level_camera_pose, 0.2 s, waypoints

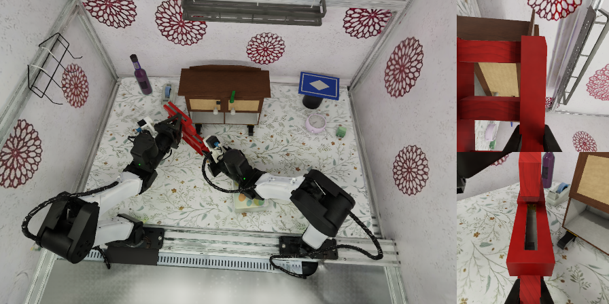R -69 804 419, -68 32 65, 70 2 72, 14. L -160 710 496, 41 3 91, -3 -100 5, 18. Camera 935, 1 89 46, 100 -1 0
R483701355432532565570502572014 L460677374541503591497400505018

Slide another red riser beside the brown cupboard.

R484700353432533566570501571010 L459678374541503591497400505005
